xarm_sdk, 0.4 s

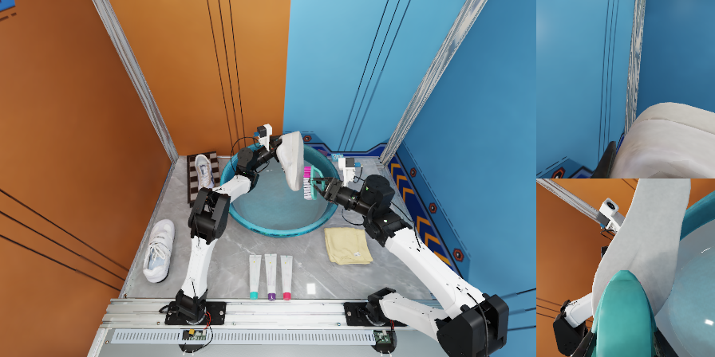R 315 -86 333, 59 80 -10, 39 -40 -83, 44. L 536 -15 334, 42 -82 39, -90 -42 8, 15. Camera -124 57 882, 64 1 -77, 1 -100 0
right.set_servo_cartesian([314.6, -86.1, 332.8, -97.2, -33.4, -32.4])
right.set_gripper_position(395)
left.set_servo_cartesian([535.6, -15.3, 333.6, 11.1, -66.3, 105.0])
left.set_gripper_position(131)

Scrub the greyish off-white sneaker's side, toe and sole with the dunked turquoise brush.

right.set_servo_cartesian([314.1, -87.2, 338.0, -96.9, -33.8, -32.5])
right.set_gripper_position(304)
left.set_servo_cartesian([535.0, -15.1, 334.0, 10.6, -66.1, 105.4])
left.set_gripper_position(0)
